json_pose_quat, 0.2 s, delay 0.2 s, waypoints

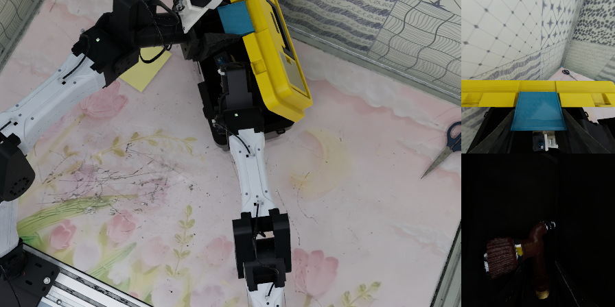R 560 3 31, 57 11 -81, 65 -66 37, 40. L 574 63 292, 63 -73 -28, -75 -66 2, 64. Camera 132 -153 1199, 23 11 -97, 42 -91 0
{"right": {"position": [0.560, 0.003, 0.031], "rotation": [0.074, 0.862, 0.404, 0.298], "gripper": 0.040}, "left": {"position": [0.574, 0.063, 0.292], "rotation": [0.255, 0.731, -0.327, 0.542], "gripper": 0.064}}

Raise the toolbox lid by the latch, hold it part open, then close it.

{"right": {"position": [0.564, 0.004, 0.051], "rotation": [0.075, 0.860, 0.403, 0.304]}, "left": {"position": [0.575, 0.063, 0.292], "gripper": 0.024}}
